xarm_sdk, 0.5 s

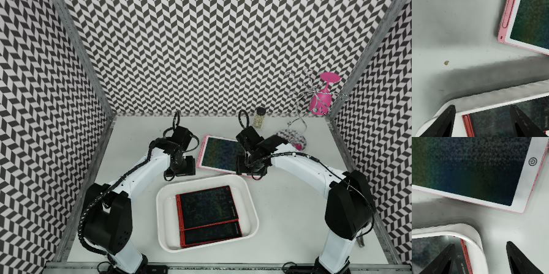R 344 -79 107, 26 11 -96, 2 -99 -11, 59. L 335 162 116, 27 -11 -96, 3 -99 12, 60. Camera -120 75 882, 63 0 -77, 1 -100 0
right.set_servo_cartesian([343.8, -78.6, 106.8, -173.6, -15.2, -0.3])
right.set_gripper_position(551)
left.set_servo_cartesian([335.0, 162.3, 115.5, 173.0, -15.1, 3.6])
left.set_gripper_position(556)

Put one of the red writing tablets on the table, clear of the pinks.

right.set_servo_cartesian([301.4, -56.3, 117.9, -172.5, -17.0, 4.5])
right.set_gripper_position(431)
left.set_servo_cartesian([277.5, 174.3, 119.4, 172.3, -16.5, 9.5])
left.set_gripper_position(427)
